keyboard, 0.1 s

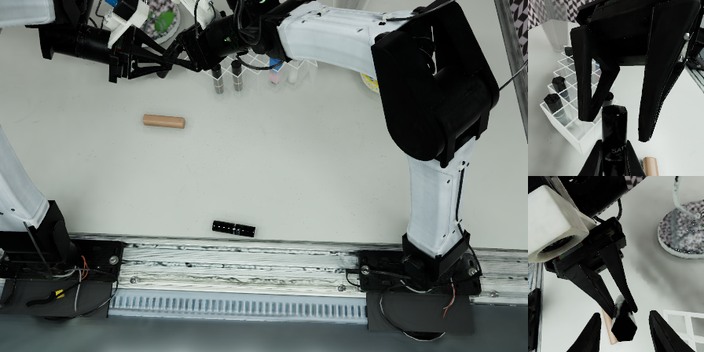R -146 567 469, -84 52 16, 41 41 82, 46. L -173 591 466, 95 32 -4, 1 -15 -99, 19. Camera 699, 1 92 38, 100 -1 0

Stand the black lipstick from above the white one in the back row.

R> a1 r1 w1 x3 L> r1 x13
